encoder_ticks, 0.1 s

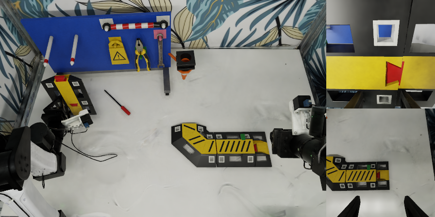R joints -4 53 57 -57 -1 -2, 249 -316 219, 58 -1 -82, -1 -100 0, 64. L joints 13 112 24 80 10 90, 421 372 102, 99 5 -13, -13 -3 -99, 48. Camera -10 -2 861, 48 2 -88, 1 -100 -2
2006,2652,2694,1397,2035,2021,64,2198,3317,2324,2964,2165,3077,48

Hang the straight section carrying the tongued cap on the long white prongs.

2006,2652,2694,1397,2035,2021,63,2204,3297,2340,3020,2165,3071,36
